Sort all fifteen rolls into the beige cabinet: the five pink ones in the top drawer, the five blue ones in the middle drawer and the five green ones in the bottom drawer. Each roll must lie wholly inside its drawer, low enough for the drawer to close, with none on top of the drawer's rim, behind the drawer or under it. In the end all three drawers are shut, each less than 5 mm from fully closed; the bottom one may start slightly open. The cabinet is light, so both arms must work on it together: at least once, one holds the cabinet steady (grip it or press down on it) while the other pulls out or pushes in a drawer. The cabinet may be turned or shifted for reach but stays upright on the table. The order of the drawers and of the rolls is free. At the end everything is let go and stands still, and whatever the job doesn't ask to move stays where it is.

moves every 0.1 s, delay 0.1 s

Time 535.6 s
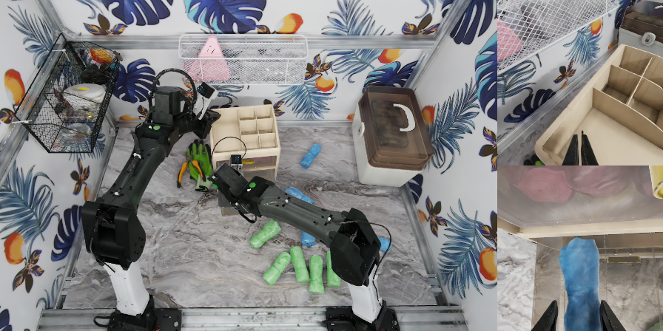C556 R487701364480582554598516511039 L477664407564544563569504427005

R519467485501503501525 L497527495489499502500
R532472478501504500513 L497526495490499502500
R539471475501505500500 L497526495490499502500
R542474475502506499500 L497526495490499502500
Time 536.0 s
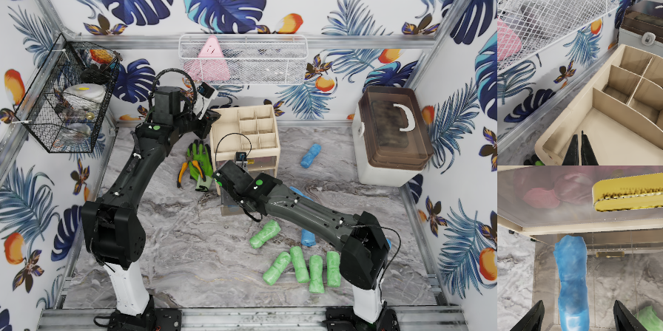C556 R492696361482582554598515510063 L477664407564544563569504427005

R543479477502507499500 L497527495490499502500
R544485477502508498500 L497527495490499502500
R546489477502509497500 L497527495490498502500
R533489484503507498500 L497527495490498502500
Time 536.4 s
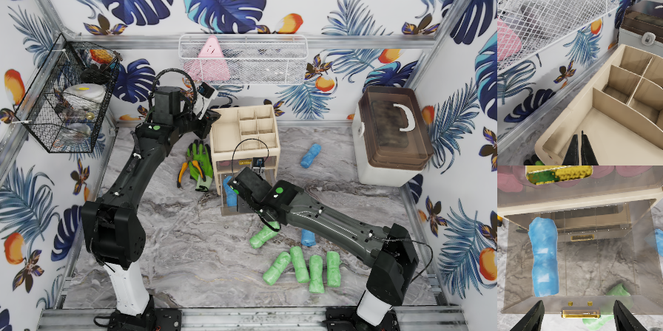C556 R506692352487583554599512505063 L477664407564544563569504427005

R534493485503508498500 L497526495490499502500
R537498485503508498500 L496527495489499502500
R544503482502510497500 L497527495489499502500
R532497487503508499500 L497526495490499502500
